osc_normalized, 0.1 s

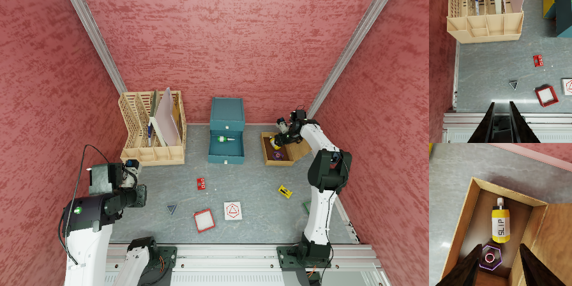R 542 -333 79, 38 9 -92, 30 -95 3, 59. L 177 321 235, 50 0 -86, 0 -100 0, 26. Camera -47 59 799, 63 -1 -78, 0 -100 1

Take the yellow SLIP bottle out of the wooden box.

[0.003, 0.000, -0.005, 0.000, 0.000, 0.000, -0.27, 0.000, 0.000, 0.000, 0.000, 0.000, 0.000, 0.44]
